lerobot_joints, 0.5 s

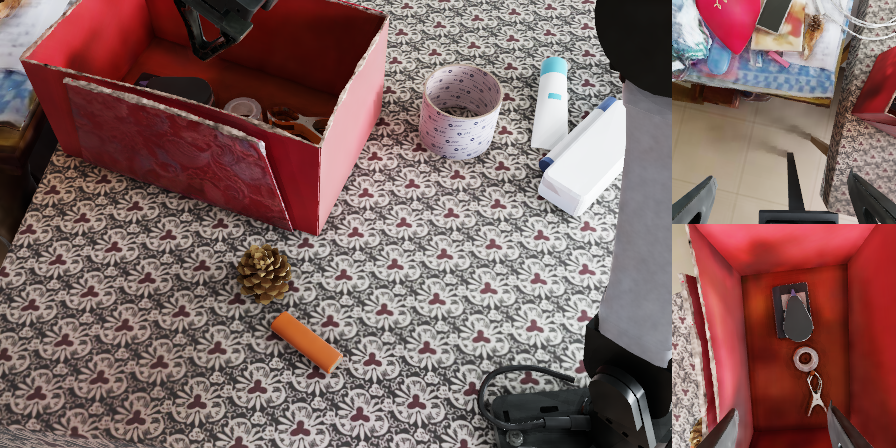R joints 39 105 95 -57 -9 -17, 320 -17 161, 19 37 -91, 85 -52 -3, 59. L joints 12 76 98 -84 5 11, 270 356 302, 47 2 -88, 1 -100 -1, 92. Camera -170 -71 555, 58 -5 -82, -9 -100 0
{"right_j1.pos": 38.7, "right_j2.pos": 105.3, "right_j3.pos": 95.0, "right_j4.pos": -57.3, "right_j5.pos": -8.8, "right_j6.pos": -17.4, "right_grip.pos": 64, "left_j1.pos": 12.2, "left_j2.pos": 76.1, "left_j3.pos": 97.7, "left_j4.pos": -84.2, "left_j5.pos": 5.3, "left_j6.pos": 11.2, "left_grip.pos": 100}

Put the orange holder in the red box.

{"right_j1.pos": 53.4, "right_j2.pos": 91.3, "right_j3.pos": 86.2, "right_j4.pos": -73.7, "right_j5.pos": -2.3, "right_j6.pos": 4.7, "right_grip.pos": 55, "left_j1.pos": 12.2, "left_j2.pos": 76.1, "left_j3.pos": 97.7, "left_j4.pos": -84.2, "left_j5.pos": 5.3, "left_j6.pos": 11.2, "left_grip.pos": 100}
